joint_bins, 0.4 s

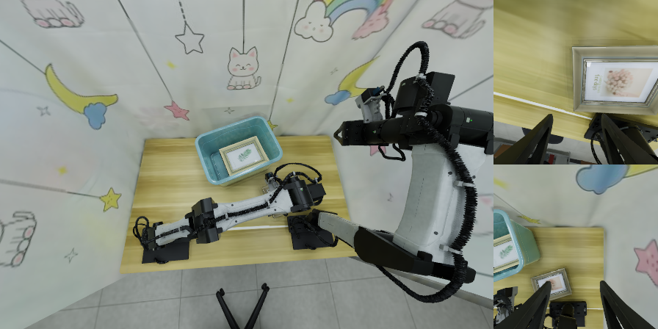R joints -14 77 99 -85 -6 -11, 272 -359 310, 46 -1 -89, -2 -100 0, 67. L joints -79 140 137 -88 0 -95, 88 -145 91, 0 4 -100, 27 -96 -4, 67. Camera 46 -1 722, 33 -6 -94, -7 -100 4

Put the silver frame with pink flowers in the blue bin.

128 128 128 128 128 128 184 127 130 98 157 128 126 185
